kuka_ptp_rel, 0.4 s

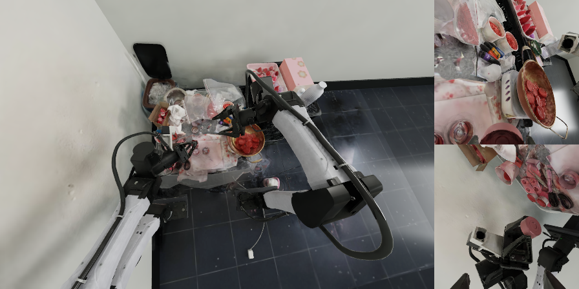R joints 7 94 81 -62 -59 57, 312 -45 226, 3 87 -50, -64 -36 -68, 60. L joints -11 58 24 6 39 -35, 272 67 154, 55 -75 -36, -31 -59 75, 36. Camera 112 2 654, 28 -8 -96, -11 -99 5

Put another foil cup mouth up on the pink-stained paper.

R: PTP_REL {A1 -0.93, A2 -6.69, A3 -3.65, A4 -0.34, A5 8.80, A6 -11.26}
R: GRIP(60.2)
L: PTP_REL {A1 -5.65, A2 0.58, A3 4.94, A4 -17.81, A5 -10.19, A6 12.34}
L: GRIP(31.8)
